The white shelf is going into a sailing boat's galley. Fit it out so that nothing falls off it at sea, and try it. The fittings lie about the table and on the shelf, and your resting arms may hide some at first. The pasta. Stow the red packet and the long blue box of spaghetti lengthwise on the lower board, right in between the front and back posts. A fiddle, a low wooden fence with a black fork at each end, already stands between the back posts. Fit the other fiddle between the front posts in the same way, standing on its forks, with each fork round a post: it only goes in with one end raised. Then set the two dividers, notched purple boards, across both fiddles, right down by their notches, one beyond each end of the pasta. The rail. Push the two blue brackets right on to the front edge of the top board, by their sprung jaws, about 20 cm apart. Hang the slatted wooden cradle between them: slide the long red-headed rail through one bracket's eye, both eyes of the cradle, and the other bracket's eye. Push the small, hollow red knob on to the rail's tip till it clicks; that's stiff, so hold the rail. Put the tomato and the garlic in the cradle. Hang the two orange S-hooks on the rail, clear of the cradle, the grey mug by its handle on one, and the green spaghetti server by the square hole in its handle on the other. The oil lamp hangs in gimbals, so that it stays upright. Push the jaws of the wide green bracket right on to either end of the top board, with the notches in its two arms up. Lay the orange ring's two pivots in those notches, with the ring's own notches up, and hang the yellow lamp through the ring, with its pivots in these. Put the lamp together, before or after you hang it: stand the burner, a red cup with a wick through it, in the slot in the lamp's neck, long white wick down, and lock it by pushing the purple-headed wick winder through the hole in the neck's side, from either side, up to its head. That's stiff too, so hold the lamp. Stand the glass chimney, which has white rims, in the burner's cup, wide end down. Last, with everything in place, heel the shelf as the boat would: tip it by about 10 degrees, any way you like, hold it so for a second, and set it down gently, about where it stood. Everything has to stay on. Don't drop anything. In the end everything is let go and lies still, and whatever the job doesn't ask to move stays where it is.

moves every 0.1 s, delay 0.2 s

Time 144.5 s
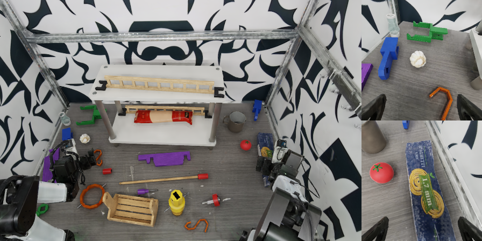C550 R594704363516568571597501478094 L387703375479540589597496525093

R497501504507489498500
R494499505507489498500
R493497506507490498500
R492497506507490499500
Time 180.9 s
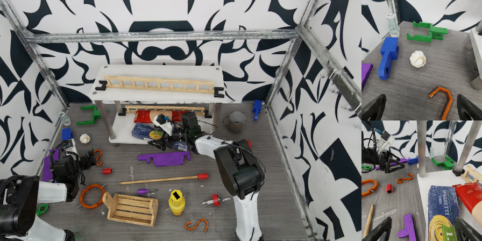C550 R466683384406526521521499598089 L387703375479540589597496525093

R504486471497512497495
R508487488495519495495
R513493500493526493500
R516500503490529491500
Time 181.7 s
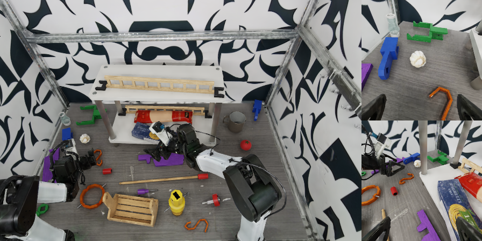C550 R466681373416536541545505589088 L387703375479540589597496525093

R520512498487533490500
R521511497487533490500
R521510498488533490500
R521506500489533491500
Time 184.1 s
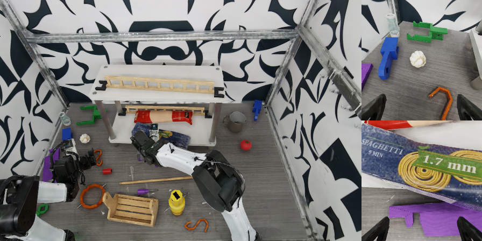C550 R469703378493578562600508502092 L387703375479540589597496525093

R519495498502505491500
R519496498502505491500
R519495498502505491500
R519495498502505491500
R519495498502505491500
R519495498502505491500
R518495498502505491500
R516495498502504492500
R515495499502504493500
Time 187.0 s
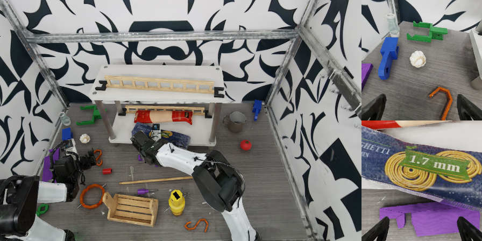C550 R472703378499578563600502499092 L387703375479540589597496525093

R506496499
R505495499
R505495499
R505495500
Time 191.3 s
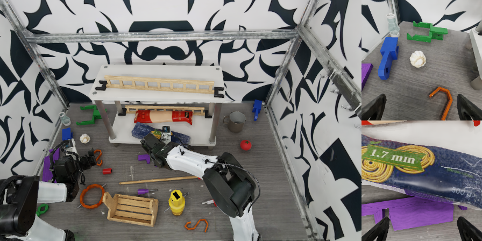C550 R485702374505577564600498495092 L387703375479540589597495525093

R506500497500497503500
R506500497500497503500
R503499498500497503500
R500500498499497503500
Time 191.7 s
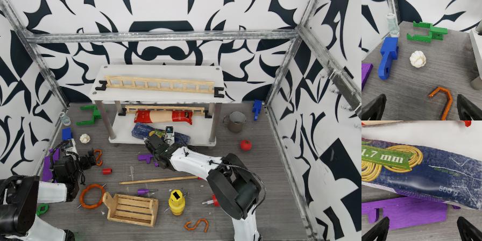C550 R488702374505577564600498495092 L387703375479540589597495525093

R498500499499497503500
R498501498499498503500
R498501498499498503500
R498501499499498503500
R498501499499498502500
R498501498499498502500
R498501499499498502500
R498501499499498502500
R498501499499498502500
R498501499499498502500
R498501498499497502500
R498501499499498502500
hold
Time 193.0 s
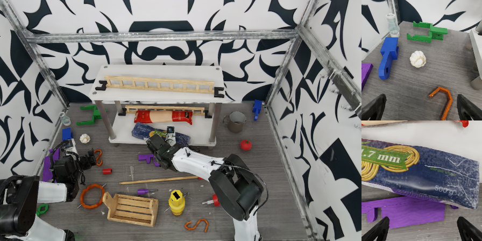C550 R488701373504577564600498496092 L387703375479540589597495525093

hold
hold
R496497502501498503500
R494495504501498504500
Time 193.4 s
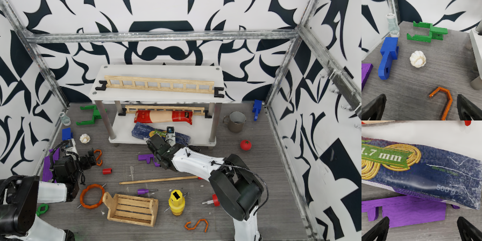C550 R488702373503577564600499496092 L387703375479540589597495525093

R494496509501498504500
R495498512501499503500
R496499515
R495500517
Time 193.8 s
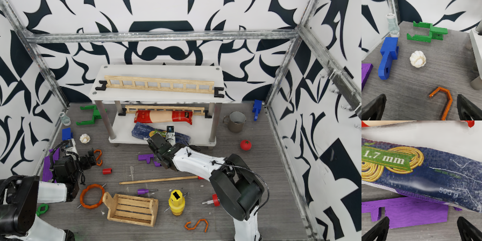C550 R488701375501577564600501497092 L387703375479540589597495525093

R494503519
R494508520
R500513519498499497500
R504516515495499495500
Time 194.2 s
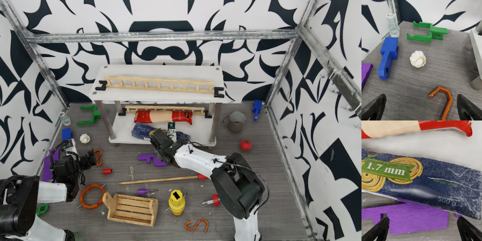C550 R487700379499576565600503497092 L387703375479540589597495525093

R504515517496499495500
R503514519496499496500
R502513520497499497500
R501512521497499497500
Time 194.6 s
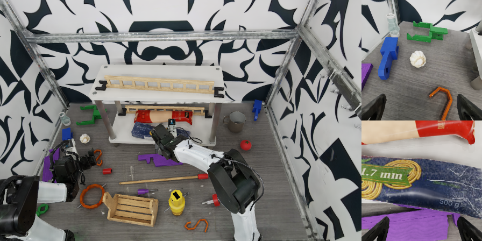C550 R488701384501577564600501497092 L387703375479540589597495525093

R500512521497499497500
R500512520497499498500
R499512515497499498500
R499512512497499498500
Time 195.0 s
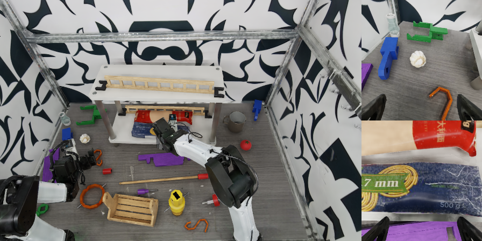C550 R489701391502577563600501497092 L387703375479540589597495525093

R499511512
R500511513
R501511514
R501512513
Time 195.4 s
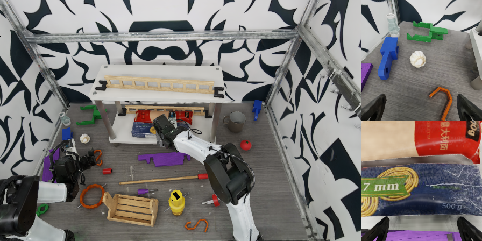C550 R489701393501578562600500499092 L387703375479540589597495525093

R500510512501501500500
R500509511503502500500
R500508510504502500500
R500509510503502500500
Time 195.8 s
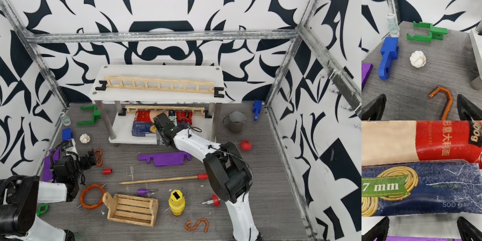C550 R489701394501579562600500499092 L387703375479540589597495525093

R500509509503503500500
R501509509503503500500
R501509509503503500500
R501509509503503500500
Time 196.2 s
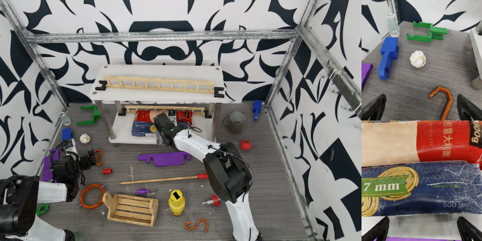C550 R488701395500578562600500499092 L387703375479540589597495525093

R501509508502503500500
R501509508502503500500
R502508507502503499500
R502509506
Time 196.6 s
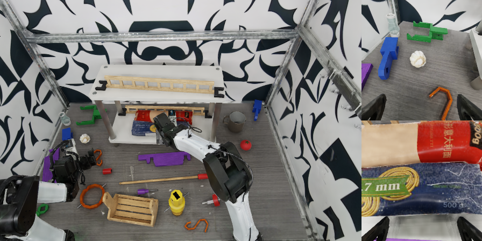C550 R488701395500578563600501499092 L387703375479540589597495525093

R502509506
R502509506
R502509506
R503509506
R503509506
R503508505
R503507504
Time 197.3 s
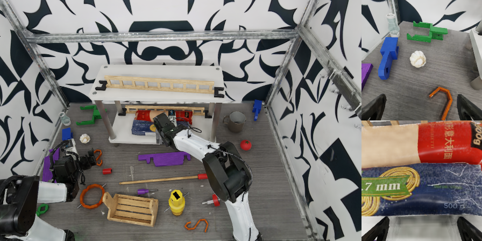C550 R488701396500577564600501499092 L387703375479540589597495525093

R503506503
R503506503
R503506503
R503506503
R503506503
R503506503
R503504502
R502502502
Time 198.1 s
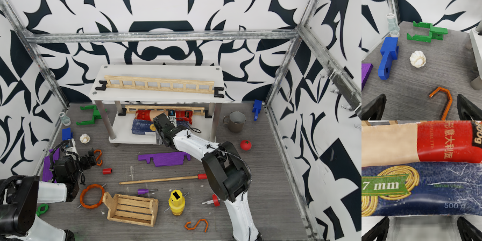C550 R488702396501577564600501498092 L387703375479540589597495525093

R502501502
R502501502
R502501501
R502501501
R502500501
R502500501
R502500501
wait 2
R502500501
R501496490 L508487501501503500488
R501492479 L517475502502505500488
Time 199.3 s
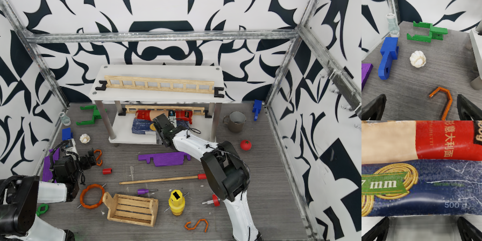C550 R488703396501577564600500497092 L387703375479540589597495525093

R501488469 L523463503503507501494
R504480461 L527457504504508501492
R506476455497497501500 L525460503501507501492
R507471455497497502500 L523466500499506501500
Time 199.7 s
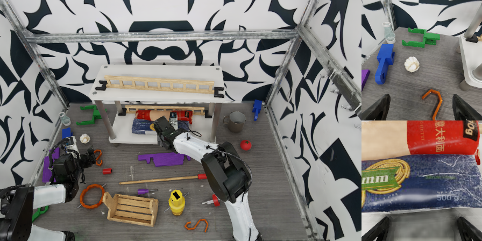C550 R491703392505576565600499493092 L393693376484535592598494519079

R516469461498497502500 L522467498498504502494
R525472465497497501500 L521467497498503502494
R532476467496497500500 L520466497498502502500
R535479469495497500500 L519465498498502502494
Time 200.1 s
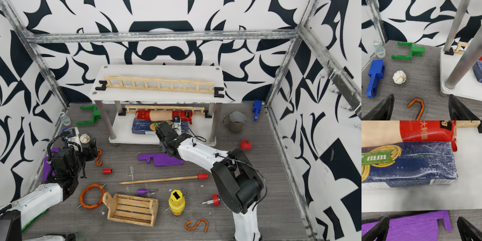C550 R495697383504575566600500493092 L401680377491532594599494511069

R537480471495496500500 L518464497498501502494
R535481470494495500500 L518464497499501502500
R533482469494493501500 L519464496499500502494
R531484468494493501500 L519464497499500502494
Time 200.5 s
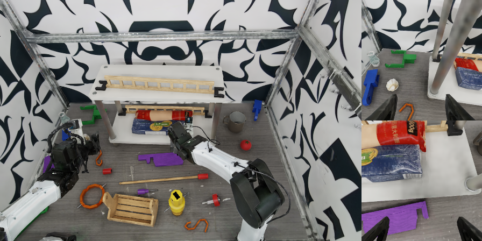C550 R509691378508575566599499489092 L409667377495531595600495507064

R531485467493492501500 L519463497
R530486467493492501500 L518462497499499502500
R530487467493492501500 L518462498500499502500
R529488467492492501500 L519465498
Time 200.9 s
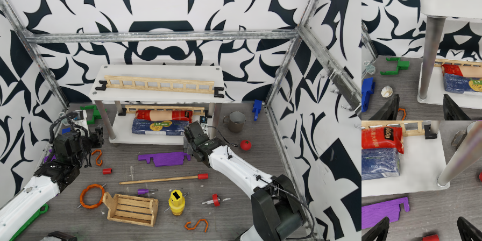C550 R522684373509575565599499487092 L417655377497529596600497504058

R529489466492491501500 L520469500499499502490
R529490466492491501500 L522471502498499502490
R528492465492491501500 L522473503498499502495
R526491466492490501500 L524473505498499502494
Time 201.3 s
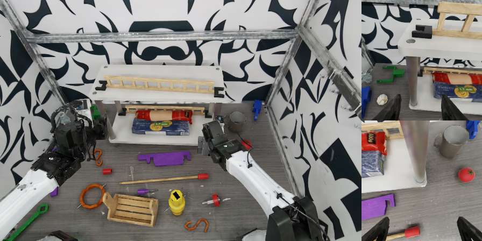C550 R536679368510576564599499486092 L426642378500526596600497501049

R525492466492490502500 L526474506498499503494
R524492466492490502500 L526475506498499503500
R522492466492489502500 L528479508498499503500
R521491467493489503500 L530482510498499502500
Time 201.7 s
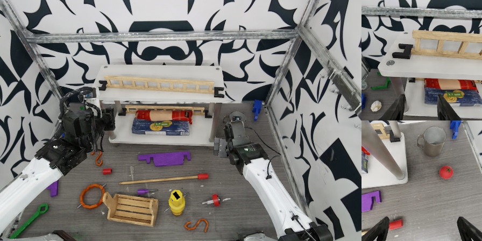C550 R550674362512577563599498483092 L436632380502526597600498498044

R519489469494488503500 L531485512498500502500
R518486470495488504500 L532490514
R516482473496487504500 L532494516498501502500
R512482475497487504500 L531497515
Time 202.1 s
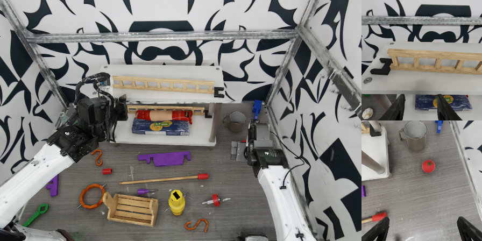C550 R564672355515580558598495481092 L448625384504526597600499496044

R501485479498487504500 L522500512
R487491484499486505500 L518502509499500501500
R479493489499487505500 L514502508499500501500
R478493491500489506500 L514501509
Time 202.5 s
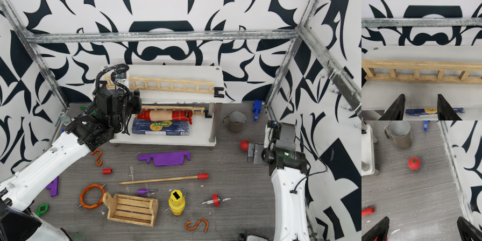C550 R573669351515582556598494483092 L457625389506527596600500494044

R480492492501491505500 L513501508500501500500
R481493493501491505500 L511502506
R482493493501492505500 L510501505
R482493493501492505500 L511499505
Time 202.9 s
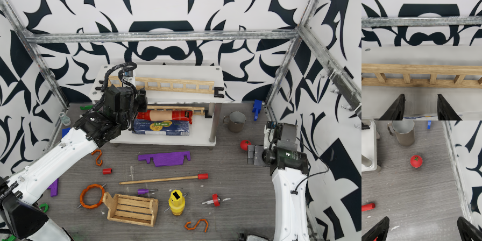C550 R573669351513582555599494485092 L461626392506528596600501493044

R482493493501492505500 L511498505500501500500
R482493493501492505500 L511498505
R482493493501492505500 L509498504
R482493493501492505500 L507499502
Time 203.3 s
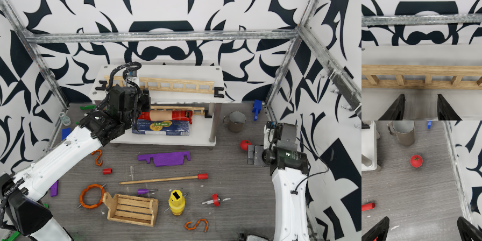C550 R572669351513582555599494486092 L463627394507528596600501492044

R482493494502492506500 L504500500
R484493495502493505500 L503499500
R485494496502494505500 L503499500
R487494496501495504500 L503499500
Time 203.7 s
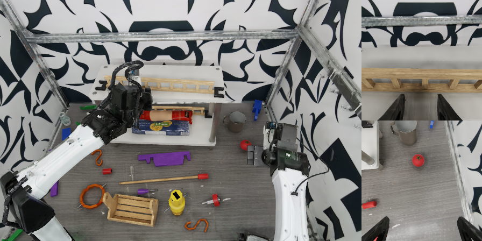C550 R571668350511582556599495488092 L464627394507527596600501492044

R487495496501495504500 L503500500
R487495496501495504500 L503501500
R487495496501495504500 L503501500
R487495496501495504500 L503501500
R487495496501495504500 L503501500
R487495496501495504500 L503501500
R487495496501495504500 L502501500
R489495497501495503500
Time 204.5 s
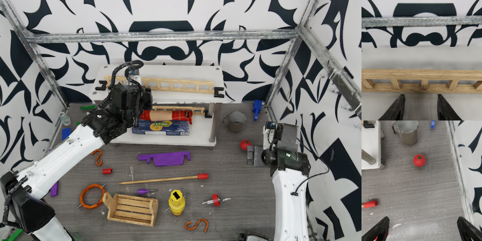C550 R571668350510582556599496488092 L465626394508527596600501492043

R493497498501497502500
R495499499
R497500499
R497500499
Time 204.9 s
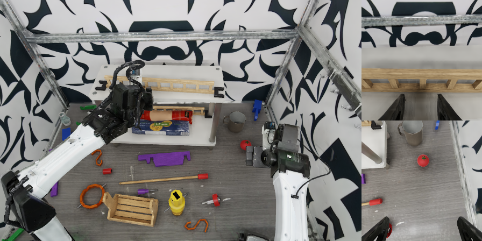C550 R569667349507582557600499491092 L465627394508528596600501492043

R497500500
R498500500
R498500500
R497500500
R498500500
R498500500
R498500500
R498500500
R498500500 L505497500501503499500
R498500500 L509495501502506498500
L510496506502507498500
L511498512502507498500
L509500517502505499500
L508501518502504500500
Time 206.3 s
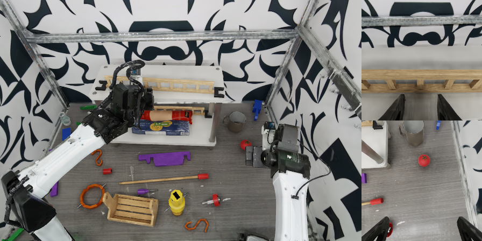C550 R569667349506582557600499491092 L467627395511528595599499488043

L503500514502503500500
L501497513502503500500
L501495512503503500500
L501495513503503500500
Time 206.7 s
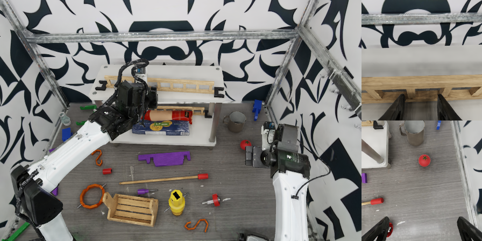C550 R568667349506582557600499491092 L469629399513529595599500487043

L501497510502503500500
L498499507501500500500
L495498504501498501500
L491499502501496501500
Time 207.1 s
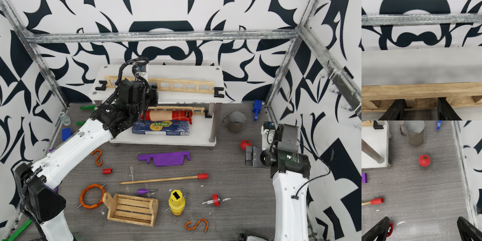C550 R568667349506582557600499491092 L470629401514528595599499486043

L490501502500496501500
L491501502500497501500
L493501502
L494501501
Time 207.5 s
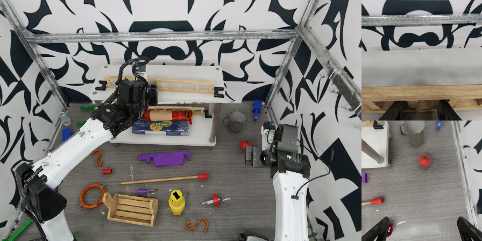C550 R568667349506582557600499491092 L469629402511527595599500488043

L494501501
L495501501
L495501501
L495501501
L495501501
L495502501
L495501501
L496501501
L496501501
L496501500
L496501500
L497501500
L496502501
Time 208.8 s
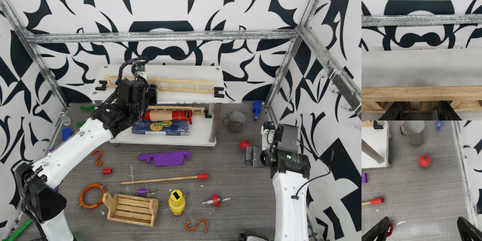C550 R568667349506582557600499491092 L468629402510527596599500489043

L496501500
L497501500
L497502500
L497501500
L497501500
L497501500
L497501500
L497501500
L497501500
L497502500
L498501500
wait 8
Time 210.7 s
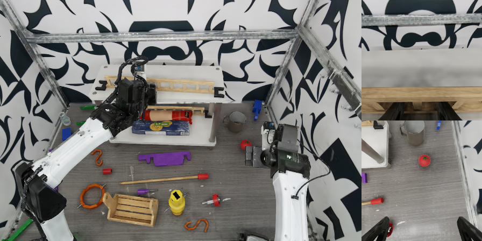C550 R568667349506582557600499491092 L468629402510528596599500490043

hold
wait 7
L500498499500500500460
L500498499500500500460
L500499499500500500481
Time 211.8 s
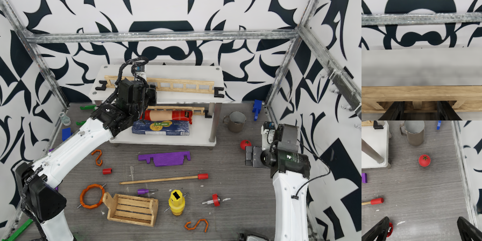C550 R568667349506582557600499491092 L468630402510528595599501490020

L500498499500500500492
L500498499500500500492
L500498499500500500492
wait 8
L500490501
L500481503
L501473506
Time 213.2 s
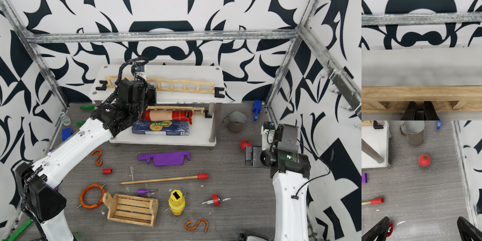C550 R568667349506582557600499491092 L467630402509529595599501490010

L503472510
L504489512
L505505511
L506513510497500502492
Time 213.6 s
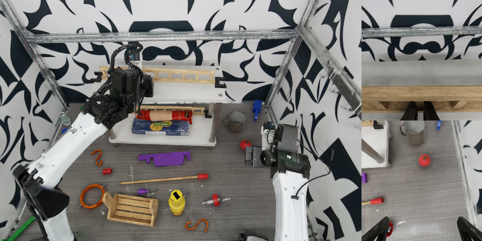C550 R568667349506582557600499491092 L466616401510525596600499490010

L507510510
L507503510
L506499509
L506497509
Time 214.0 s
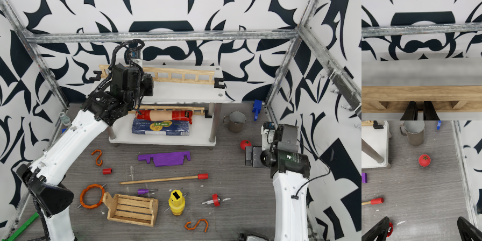C550 R568667349506582557600499491092 L466618402509530595600502490010

L506498509
L507499510
L507501510
L507503510
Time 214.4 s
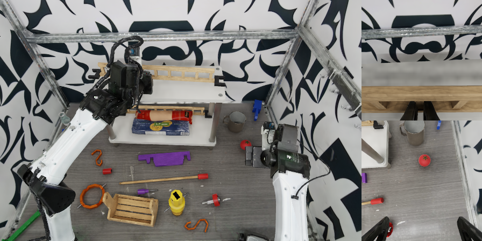C550 R568667349506582557600499491092 L466615401509529595600501490010

L507504510
L507505510
L507504510
L507504510
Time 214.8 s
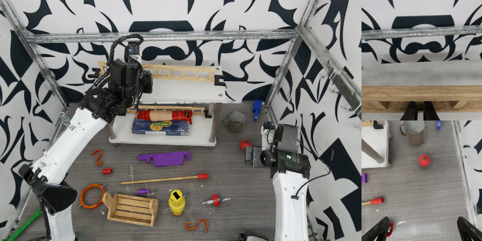C550 R568667349506582557600499491092 L466615401509530595600502490010

L507504510
L507504510
L507504511
L507504511
L507504510
L507504510
L507504511
L507504511
L507504510
L507504510
L507504510
L507504511
L507504511
L507502510
L505499508503501498492
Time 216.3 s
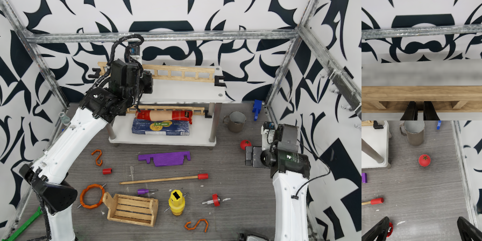C550 R568667349506582557600499491092 L466616402509530595600502490010

L504497507503501497492
L504496507503501497492
L505497507503501497492
L505496506503501497492
L506496506503501497492
L506496506503501497492
L506496506503501497492
L505496506503501497492
L505496506503501497492
L505497506503501498492
L505498506503501498492
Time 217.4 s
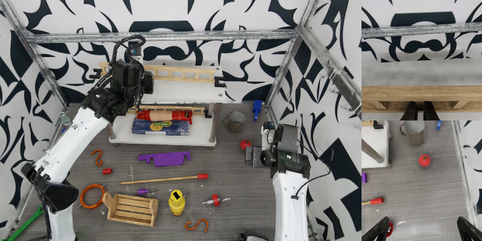C550 R568667349506582557600499491092 L466617402508530595600502491010

L505498506502501498492
L505499505
L505500505
L504500505
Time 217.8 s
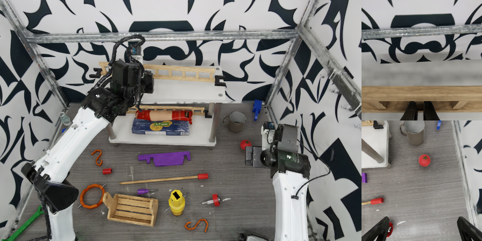C550 R568667349506582557600499491092 L466616403509529595600502490010

L504500505
L504500505
L504500505
L504500505
L504500504
L503499503
L502497501
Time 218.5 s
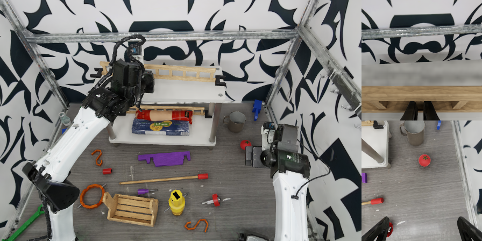C550 R568667349506582557600499491092 L467617404509530595599502490010

L501496501
L501496501
L501497501
hold
